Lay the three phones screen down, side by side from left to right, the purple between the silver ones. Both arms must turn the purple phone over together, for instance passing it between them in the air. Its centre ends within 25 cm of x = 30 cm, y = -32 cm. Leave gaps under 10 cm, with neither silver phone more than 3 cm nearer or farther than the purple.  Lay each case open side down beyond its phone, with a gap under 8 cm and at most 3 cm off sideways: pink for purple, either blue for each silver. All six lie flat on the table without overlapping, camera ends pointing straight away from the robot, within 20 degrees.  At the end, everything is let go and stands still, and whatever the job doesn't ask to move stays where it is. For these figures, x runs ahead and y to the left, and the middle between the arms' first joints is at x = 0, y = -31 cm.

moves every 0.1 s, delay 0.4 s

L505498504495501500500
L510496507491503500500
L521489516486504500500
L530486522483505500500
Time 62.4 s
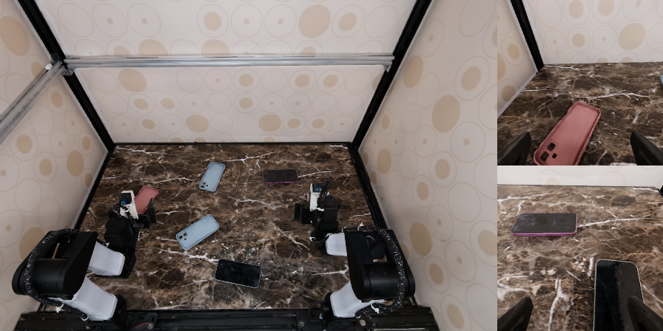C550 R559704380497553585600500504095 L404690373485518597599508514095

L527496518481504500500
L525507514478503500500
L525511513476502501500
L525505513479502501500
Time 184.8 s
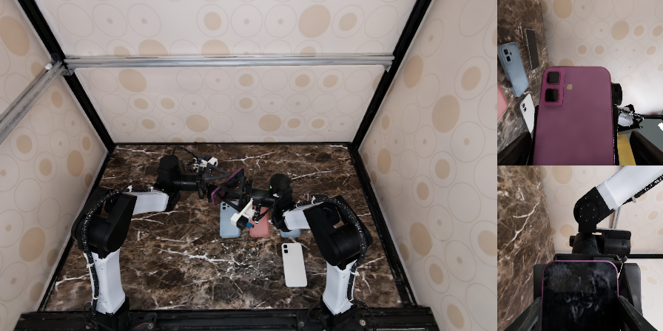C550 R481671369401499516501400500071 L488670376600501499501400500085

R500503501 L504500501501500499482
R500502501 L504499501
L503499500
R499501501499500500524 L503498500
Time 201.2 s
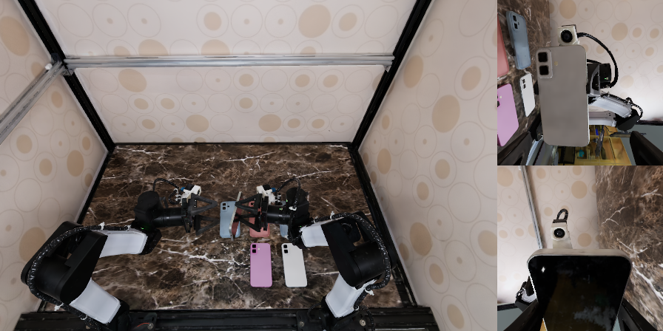C550 R493676355401509513508599489071 L480670350599502514502400503094

R498481502508500504490
R499483503507500503490
R499486503506500502490
R499489502504500501490
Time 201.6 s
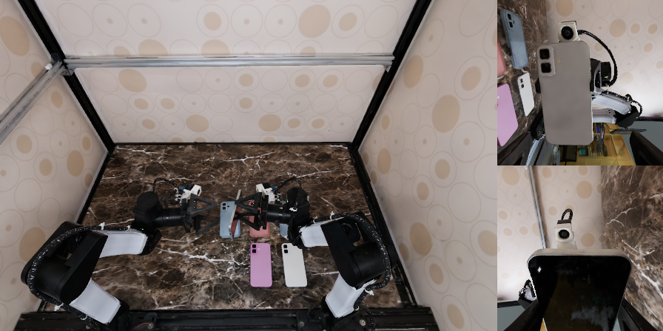C550 R493674355401507513505599491071 L480670349599501512501400501094

R500493501
R500497500
hold
hold
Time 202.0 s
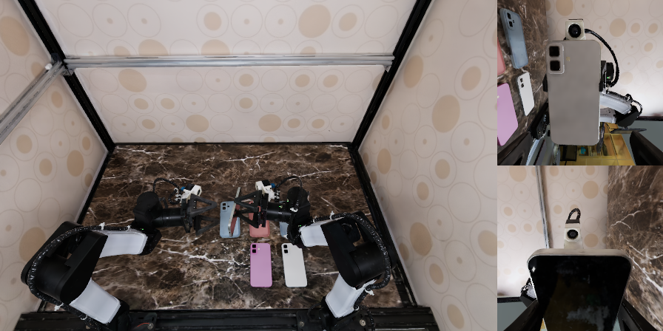C550 R492671356401503513503600496071 L480670349599501512501400501094

hold
hold
hold
R500502500
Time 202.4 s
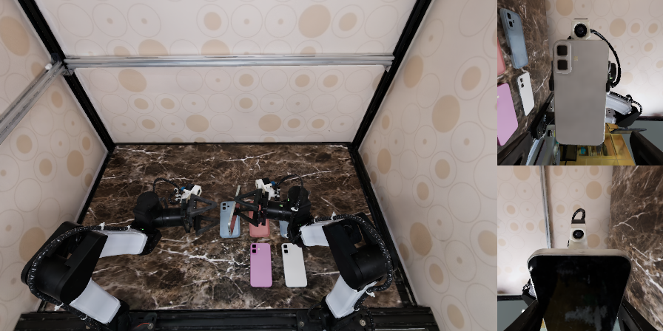C550 R492669356401502513502600498071 L480670349599501512501400501094

R500502500
R500502500
hold
hold
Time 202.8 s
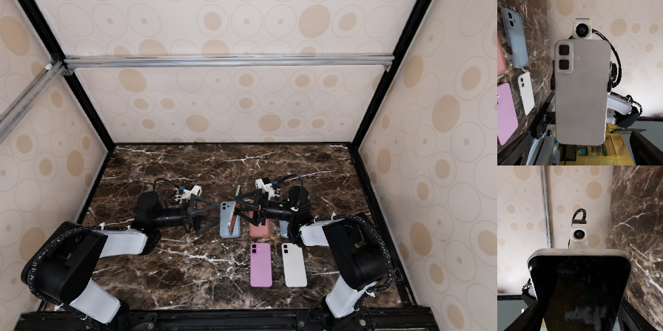C550 R492669356401502513502600499071 L480670349599501512501400502094

hold
hold
hold
L510498500501497500500
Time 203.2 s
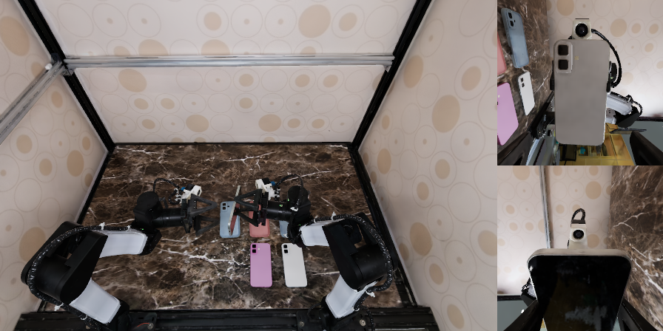C550 R492669356401503513503600498071 L480670349599501512501400502094

L520497500501494500500
L526497499501492500500
L526498502500490500500
L518499507500489500500
L512499509500490500500
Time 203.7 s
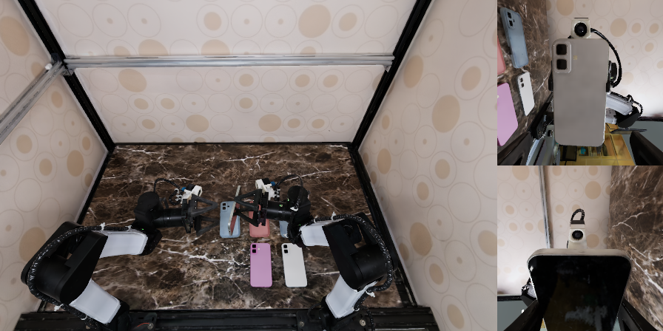C550 R492669356401503513503600498071 L482670348599501512501400501094

L507499510500491499500
L507498508500492499500
L508498505500493499500
L508498504500494499500
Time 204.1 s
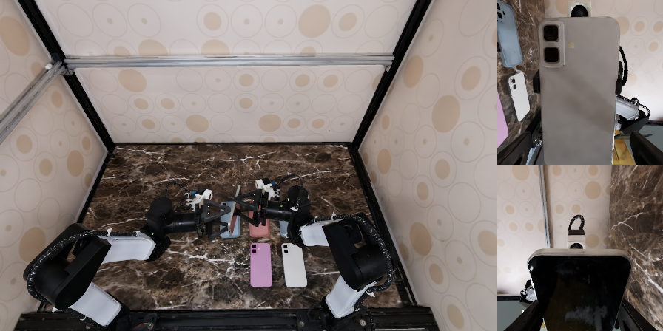C550 R492669356401503513503600498071 L490670345599502515502400501094

L504498505500495499500
L501498506500496499500
L499498506500497499460
L500498505500498499460
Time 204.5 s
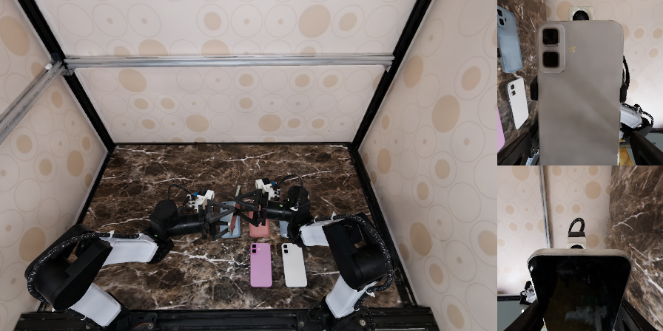C550 R492669356401503513503600498071 L493670346598502520502400501094

L500498504500498499477
L500496504501498499482
L500496504501498499482
L500496504500498499482
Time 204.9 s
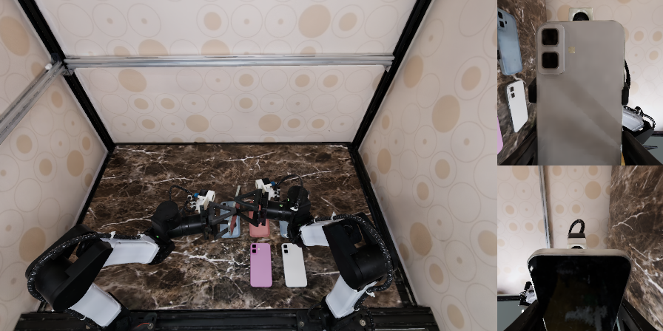C550 R492669356401503513503600498071 L494670346597503522502400501074

L500497504
L500497504
R500501500500500500524 L500497504
R500501500500500500524 L500497504
R500501500500500500519 L500497503
L501497499
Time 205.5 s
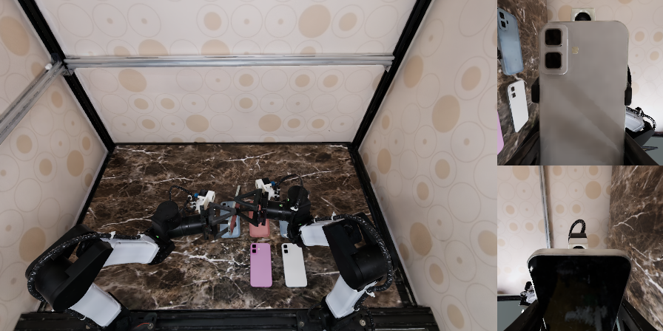C550 R492669356401503513503600498071 L494670346597503522503400501071

L501497497502502499490
L501497497502503499490
R506502499 L496497496502503499490
R512502498 L490497495502502499490
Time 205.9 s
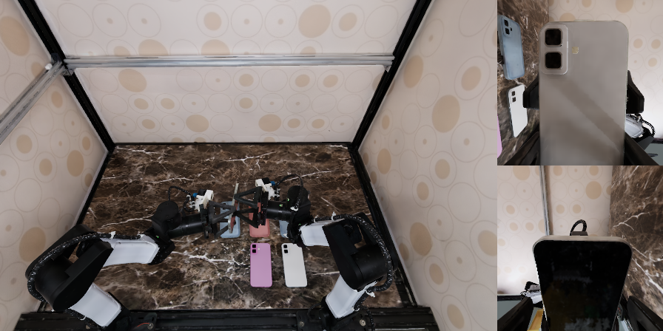C550 R492669356401503513503600498094 L493670348596503527502400503071

R525500500 L481500490502502505490
R536499501 L471503487503500510490
R537501501 L471512481503500518490
R531504498497497499500 L476525478502500525490
R518508493495496499500 L486541477499500530490
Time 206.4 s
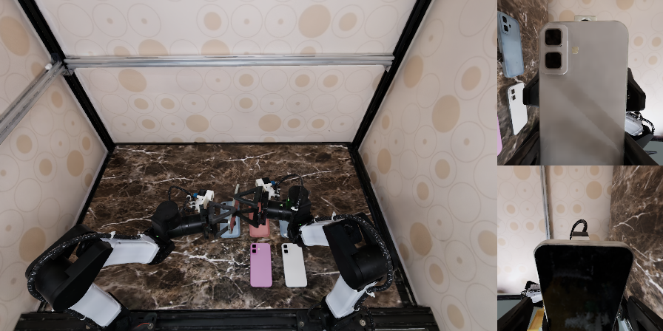C550 R493668356401502513502600499094 L493670347597503525503400503071

R508509491495496499500 L492550479497498533490
R503509492495497499500 L497548481498497534490
R502509493495498499500 L498542482500497534490
R502509494495498499500 L495537485502496533490
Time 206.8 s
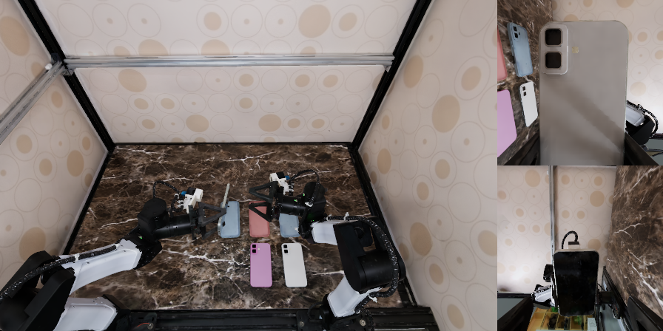C550 R504666360401501516501600503094 L485667343595513527514401496071

R502509494495499499500 L493535487503496533490
R502508495495499499500 L491535487503496533490
R502507497496500499500 L490534487503495533490
R502503500 L490535488503495533490
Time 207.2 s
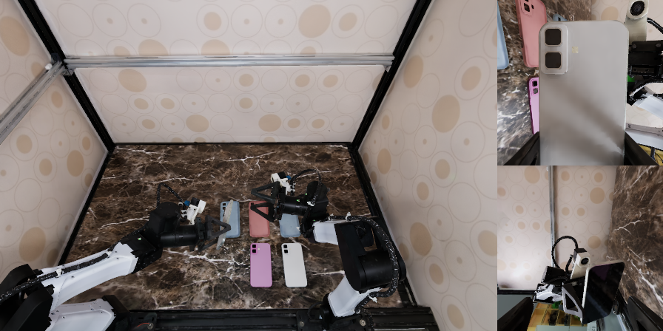C550 R505666359401501514501600503094 L486679337587541528543410499071

R501502500 L489537488502495534490
L487536488503494534490
L486534489503494534490
L485533489503493534490
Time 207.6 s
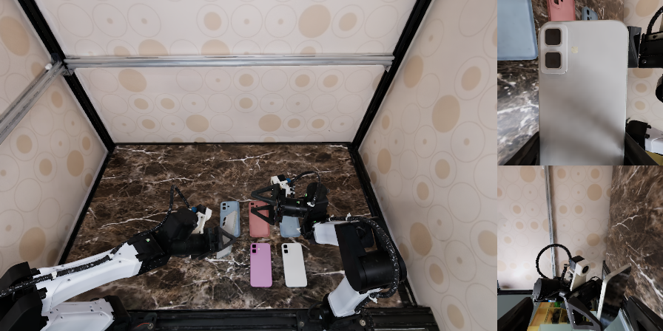C550 R505667358401502512502600499094 L487686332572563530567425497071

L483532490503492534490
L481532489503492535490
L478531489503492535490
L476530492504492535490
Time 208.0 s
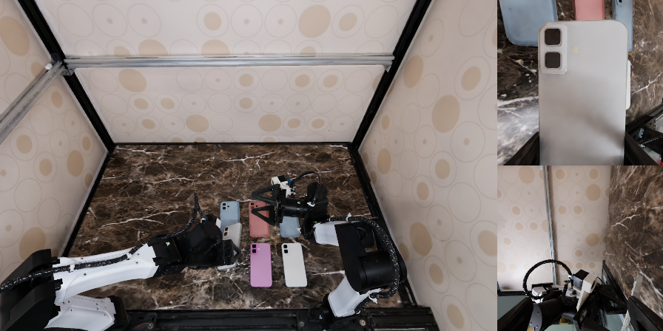C550 R506668358401503513502600498094 L489694326551580532585448495071

L473528494504492536490
L470528497504493530490
L469528499504494524490
L467528501503495518490
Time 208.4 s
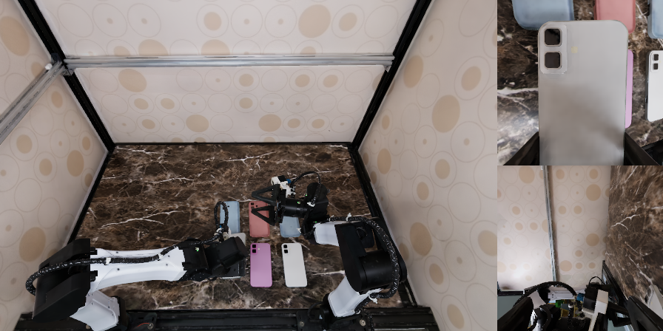C550 R506668358401503513502600498094 L492702322527590535596472497071

L470528501503497514490
L472526500502498513490
L472524499502498512490
L473518499502498512490
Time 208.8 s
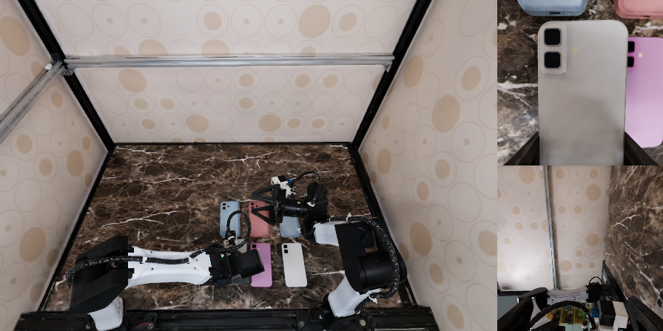C550 R506668358401503513502600498094 L492709321510592537599490500071

L472514499502498512490
L472511499502498512490
L471511499501498513490
L470511498501499513490
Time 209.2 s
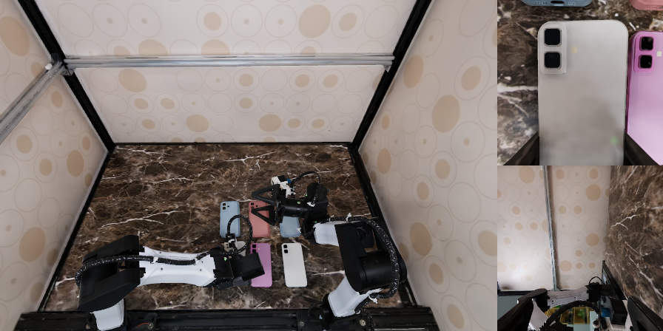C550 R506668358401503513502600498094 L492714321508592538600491501071

L472510498500499512490
L477507497500499510525
L486503498500499507525
L492501499500500504519
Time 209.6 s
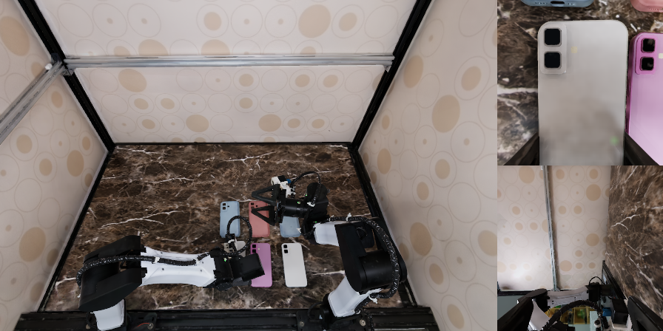C550 R506668358401503513502600498094 L491715321507592539600492501071

L495502497
L498502497
L499502498
L500489498
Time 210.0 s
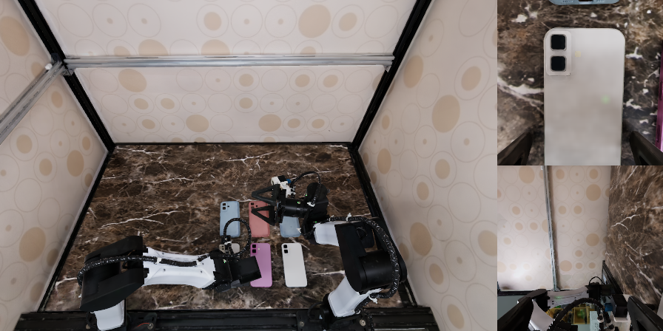C550 R506668358401503513502600498094 L485717321499592540600500502094

L501479498
L502477499
L505471500
L506470500500500496500
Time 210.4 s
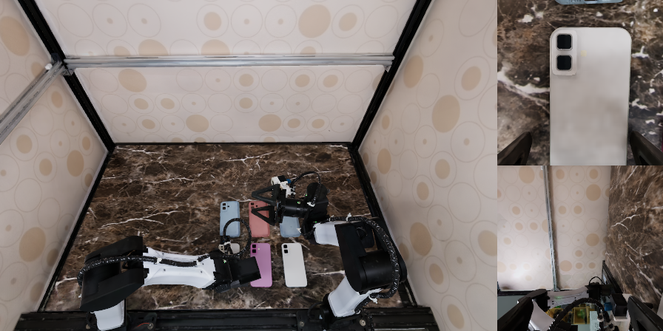C550 R506668358401503513502600498094 L484717321497592540600502502094

L506470500500500496500
L506473500500500496500
L505476500499500496500
L505478500499500496500
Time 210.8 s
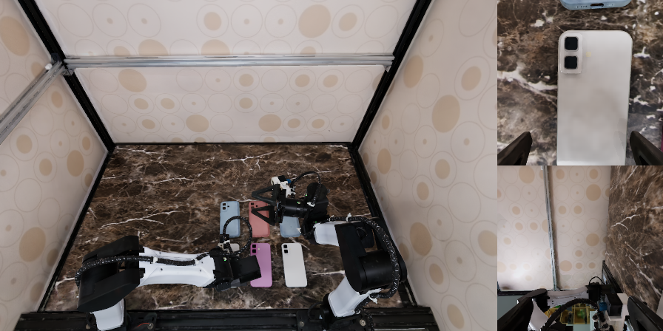C550 R506668358401503513502600498094 L483713321495592539600505502094

L506478500500500496500
L506478500500500496500
L506478500500500495500
L506481500500500495500
